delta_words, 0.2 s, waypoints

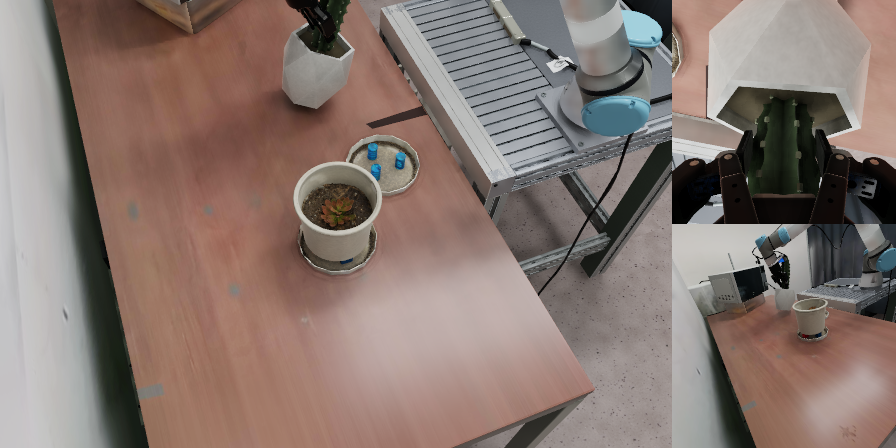R -29 954 1119, 32 94 16, -57 6 82, 56. Camera 1153, 0 84 54, 100 0 0

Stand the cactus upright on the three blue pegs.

R right 7 up 18 near 13 tipaway 3 tipright 4 close 39
